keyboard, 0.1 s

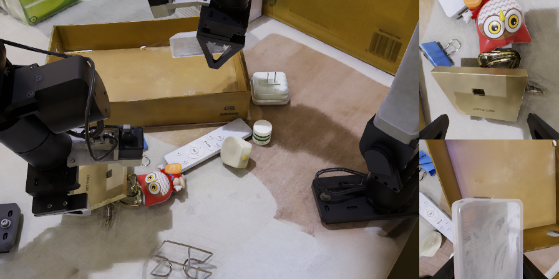R 8 442 554, -18 98 6, 13 -4 99, 60. L -180 520 361, 19 96 20, 10 19 -98, 91. Camera 566, 0 77 64, 100 1 0

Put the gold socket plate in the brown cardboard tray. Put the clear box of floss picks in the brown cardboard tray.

R> a3 f1 w13 q2 x5 L> f2
